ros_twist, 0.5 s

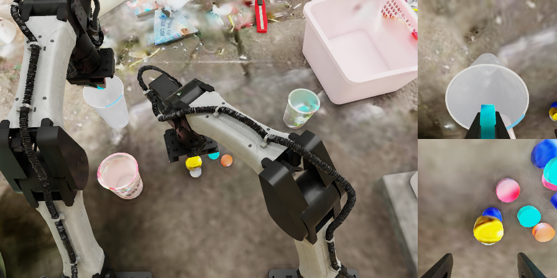R 295 41 78, 1 3 -100, 24 -97 -3, 64. L 427 245 181, 11 0 -99, 5 -100 0, 11. Camera -6 6 817, 41 -1 -91, -1 -100 0

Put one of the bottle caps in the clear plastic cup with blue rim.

right_twist: {linear: {x: 0.000, y: 0.000, z: 0.000}, angular: {x: 0.00, y: -0.01, z: 0.01}}
right_gripper: {position: 0.064}
left_twist: {linear: {x: 0.001, y: 0.000, z: -0.001}, angular: {x: 0.00, y: 0.00, z: 0.00}}
left_gripper: {position: 0.000}
